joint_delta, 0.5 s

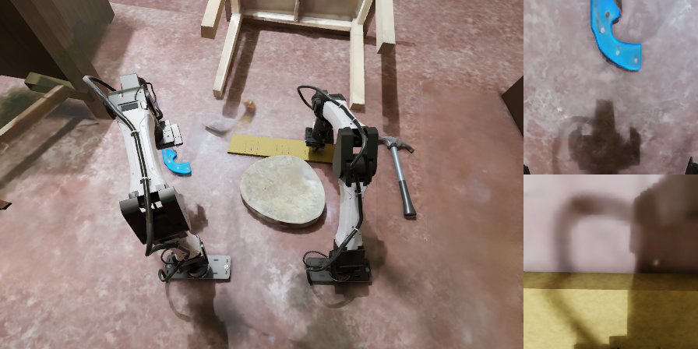R joints 6 133 110 -68 1 10, 440 -176 29, -3 0 -100, -7 -100 1, 2. L joints 20 89 97 -85 0 0, 287 325 243, 21 9 -97, 34 -94 -1, 91. Camera -162 40 915, 48 -1 -88, 2 -100 2

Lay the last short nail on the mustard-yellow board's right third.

R500501515487500500516 L500500500500500500501
